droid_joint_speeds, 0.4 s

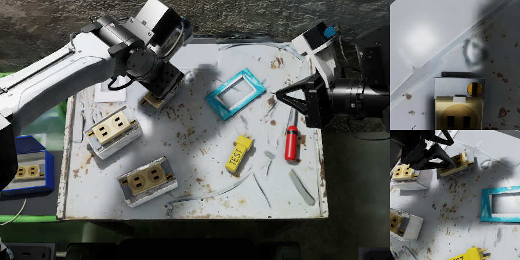R joints 31 79 55 -19 -30 11, 280 -132 844, 27 76 -58, 63 -60 -49, 0. L joints -40 124 99 -49 1 0, 372 90 715, 22 -18 -96, -65 -76 0, 60. Camera -1 -8 1504, 31 4 -95, 1 -100 -3

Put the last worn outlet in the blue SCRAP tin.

[0.00, 0.00, 0.00, 0.00, 0.00, 0.00, 1.00, 0.00, 0.06, -0.01, 0.06, -0.01, 0.00, 0.35]
